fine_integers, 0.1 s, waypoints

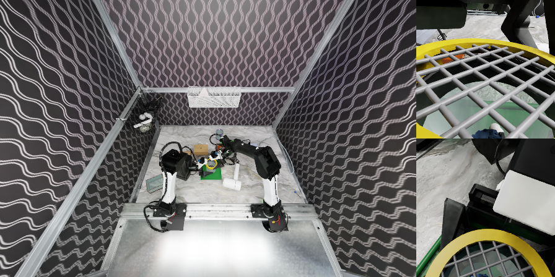R 280 42 97, -35 77 -53, 88 47 9, 79. L 277 49 45, 10 -99 -14, -100 -10 0, 89. Camera -126 58 887, 63 1 -78, 1 -100 -1
27993,4192,9726,-10979,-19344,-7142,7935,27735,4903,4454,13906,-12608,12058,8896

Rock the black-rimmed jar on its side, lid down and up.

27852,4044,9012,-11325,-19178,-6412,6854,27761,4905,4554,13857,-12702,11937,6574
